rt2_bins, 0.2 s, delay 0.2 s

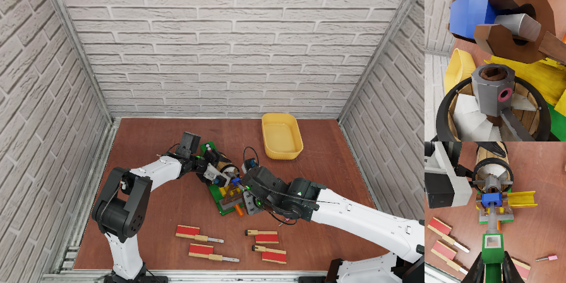R 223 -48 203, 51 26 -82, 36 -93 -7, 22. L 369 24 126, 19 -81 -56, -54 39 -75, 71. Camera -131 70 901, 63 0 -77, 0 -100 0

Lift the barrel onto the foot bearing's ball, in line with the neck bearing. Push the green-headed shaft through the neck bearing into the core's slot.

0 127 127 130 127 130 128 255 128 128 128 127 130 128 175
